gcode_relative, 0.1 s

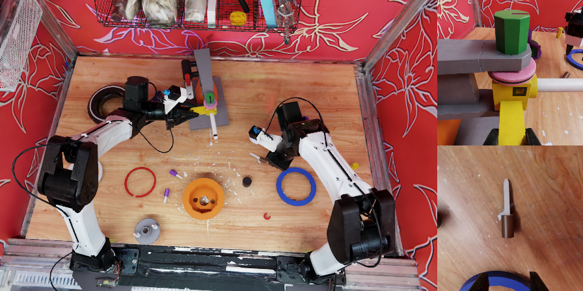R 322 -197 70, 7 14 -99, 85 -52 -1, 36. L 448 65 127, 19 -94 -27, -98 -20 1, 21. Camera 24 -38 890, 38 2 -93, 5 -100 -1

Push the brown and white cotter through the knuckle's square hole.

T1 G91 G1 X-1.1 Y-2.2 Z-0.7 A3.6 B-2.1 C-0.1 S36.5
T2 G91 G1 X0.0 Y0.0 Z0.0 A0.0 B0.0 C0.0 S20.4
